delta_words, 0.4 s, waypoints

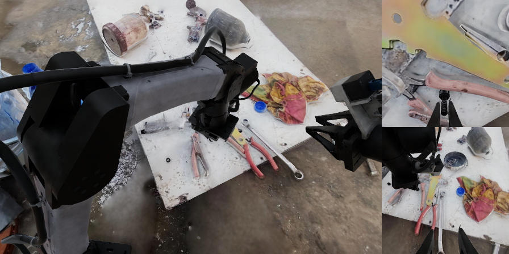R 223 388 200, -51 58 63, 78 1 62, 28. L 27 533 250, -1 100 -2, 86 0 -51, 9. Camera 562, -4 88 46, 100 5 0

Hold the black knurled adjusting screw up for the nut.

R left 21 down 7 near 4 tipaway 3 ccw 2 tipleft 3 close 1 L right 3 up 32 away 4 tipaway 0 close 7
